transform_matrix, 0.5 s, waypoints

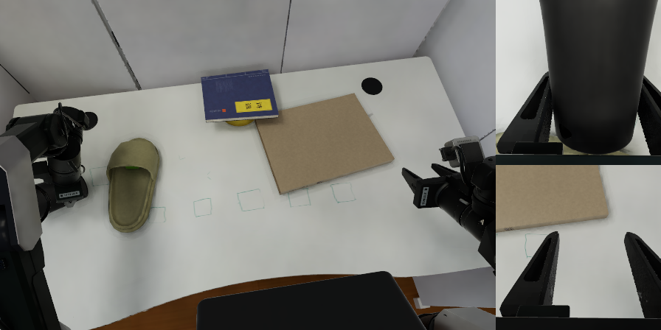R 287 -344 187, 76 0 -65, 0 -100 0, 59. L 405 404 47, -8 42 -91, 98 22 2, 66. Camera 109 23 770, 38 -6 -92, -15 -99 0
right matrix: 0.646 0.000 0.763 0.287 -0.001 -1.000 0.001 -0.344 0.763 -0.002 -0.646 0.187; gripper: 0.059
left matrix: -0.206 0.976 -0.076 0.405 0.883 0.219 0.416 0.404 0.423 0.019 -0.906 0.047; gripper: 0.066

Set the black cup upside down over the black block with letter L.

right matrix: 0.645 0.001 0.764 0.287 0.000 -1.000 0.002 -0.344 0.764 -0.002 -0.645 0.187; gripper: 0.060
left matrix: -0.502 0.835 0.226 0.475 0.854 0.519 -0.020 0.406 -0.134 0.183 -0.974 0.086; gripper: 0.026
